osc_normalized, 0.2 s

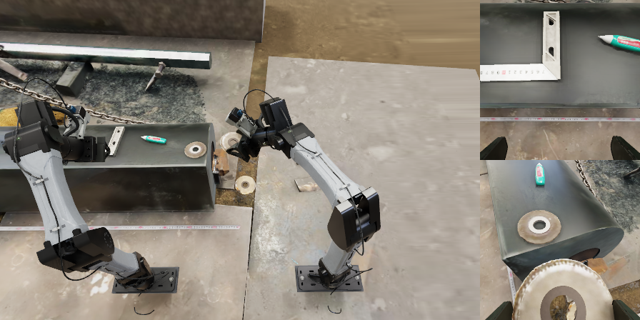R 375 -4 360, 27 77 -58, 92 -38 -7, 82. L 307 405 424, 46 -1 -89, 0 -100 1, 88. Camera -114 -36 1091, 50 2 -87, 0 -100 -3

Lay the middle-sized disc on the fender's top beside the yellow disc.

[-0.030, 0.162, 0.048, 0.011, 0.008, -0.033, 0.11, 0.000, 0.000, 0.000, 0.000, 0.000, 0.000, -0.92]
